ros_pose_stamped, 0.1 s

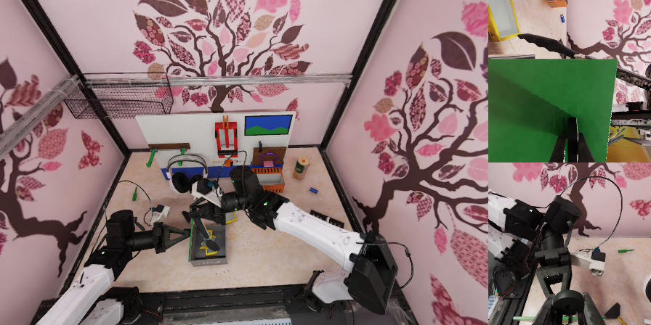R 208 77 292, -4 97 -25, 100 4 -3, 24. L 186 129 172, 20 -96 -21, 1 -21 98, 8. Camera -73 -51 817, 66 -4 -75, -5 -100 1
right_pose: {position: {x: 0.2077, y: 0.0767, z: 0.2920}, orientation: {x: -0.555, y: -0.563, z: -0.417, w: 0.449}}
right_gripper: {position: 0.0244}
left_pose: {position: {x: 0.1855, y: 0.1294, z: 0.1716}, orientation: {x: 0.774, y: 0.066, z: 0.077, w: 0.626}}
left_gripper: {position: 0.0079}

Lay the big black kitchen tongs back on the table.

right_pose: {position: {x: 0.1973, y: 0.0435, z: 0.3252}, orientation: {x: -0.552, y: -0.571, z: -0.400, w: 0.457}}
right_gripper: {position: 0.0000}
left_pose: {position: {x: 0.1856, y: 0.1295, z: 0.1716}, orientation: {x: 0.773, y: 0.066, z: 0.078, w: 0.626}}
left_gripper: {position: 0.0000}
